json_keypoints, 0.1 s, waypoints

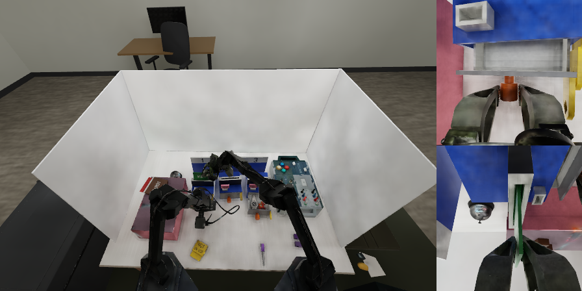R 459 161 175, 0 63 -78, -100 1 0, 3. L 344 182 37, 35 23 -91, 0 -97 -25, 23. Camera -123 36 1010, 69 4 -72, 3 -100 -3
{"right": {"points": [458.9, 85.7, 268.5, 470.6, 161.3, 175.4, 447.8, 161.5, 175.5]}, "left": {"points": [301.9, 153.6, 146.1, 343.6, 160.8, 31.7, 343.5, 202.8, 42.5]}}

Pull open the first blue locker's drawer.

{"right": {"points": [459.9, 91.0, 271.8, 470.0, 165.9, 178.0, 450.0, 165.9, 178.0]}, "left": {"points": [267.7, 153.9, 146.4, 308.7, 169.9, 34.1, 308.9, 193.4, 40.1]}}
